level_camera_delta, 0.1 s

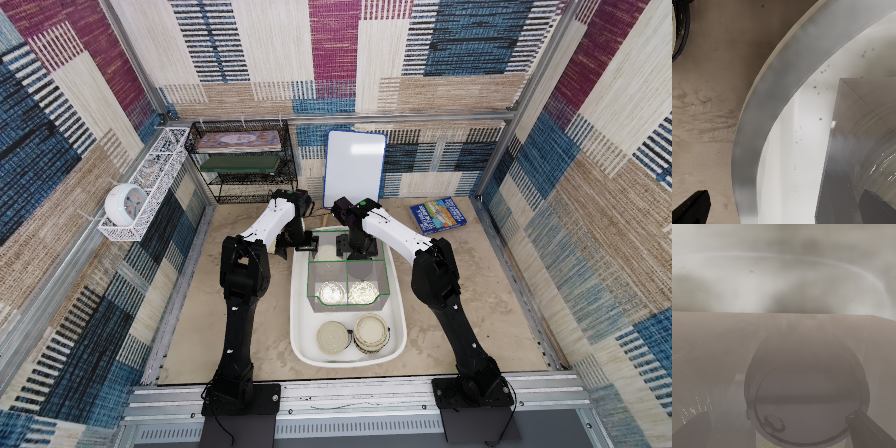R 48 810 540, -3 99 11, 100 3 2, 80. L -139 805 538, 3 99 -10, 100 -3 1, 92. Camera 891, -2 77 64, 100 2 0

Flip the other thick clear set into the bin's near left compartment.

R505498500500501496501 L500500500500500500500
